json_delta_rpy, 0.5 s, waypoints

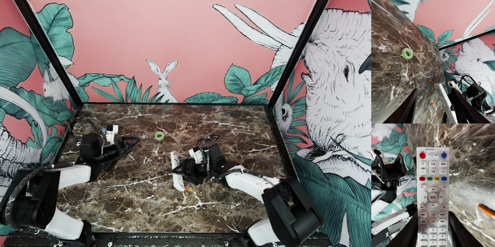R 238 -34 116, 11 84 -54, -12 -53 -84, 48. L 363 157 151, 59 -77 -25, -16 -41 90, 59. Camera -122 -56 882, 63 0 -77, 0 -100 1

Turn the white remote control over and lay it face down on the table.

{"right": {"position": {"x": 8.6, "y": 36.2, "z": 36.4}, "rotation": {"roll": 21.0, "pitch": -5.2, "yaw": 6.2}, "grip": 0.41}, "left": {"position": {"x": -27.7, "y": -26.4, "z": 6.3}, "rotation": {"roll": -15.8, "pitch": 6.3, "yaw": -17.3}, "grip": 0.71}}
